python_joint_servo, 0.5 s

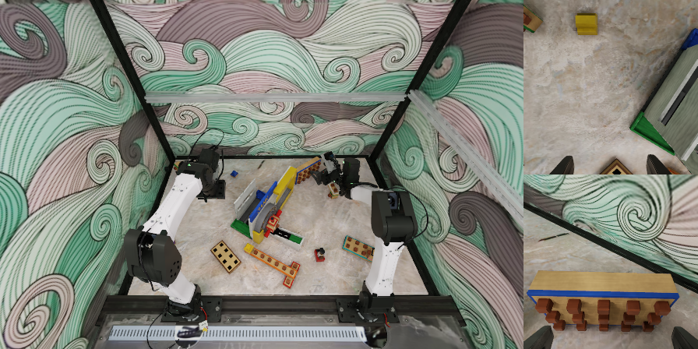R joints 0 120 75 21 -30 -16, 565 -214 118, 78 51 -37, 56 -82 5, 87. L joints -11 93 88 -65 -4 -11, 362 245 191, 34 0 -94, 1 -100 0, 52. Camera -116 52 876, 65 1 -76, 0 -100 -1
right.servo_j([0.004, 2.097, 1.302, 0.358, -0.527, -0.283])
right.gripper.move(0.087)
left.servo_j([-0.193, 1.622, 1.533, -1.131, -0.062, -0.184])
left.gripper.move(0.052)

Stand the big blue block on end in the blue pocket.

right.servo_j([0.004, 2.097, 1.303, 0.283, -0.527, -0.282])
left.gripper.move(0.053)
